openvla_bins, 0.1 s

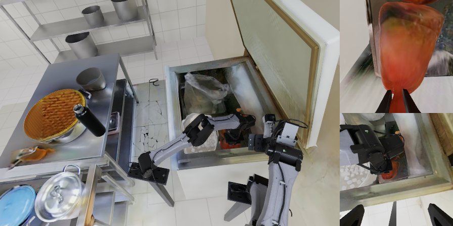R 394 113 745, 18 -6 98, 98 2 -18, 92. L 380 192 1068, 13 66 74, 99 -12 -7, 17. Camera 1243, -14 -59 -80

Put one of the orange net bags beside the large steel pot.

128 128 128 128 128 128 255 127 124 122 129 129 127 2
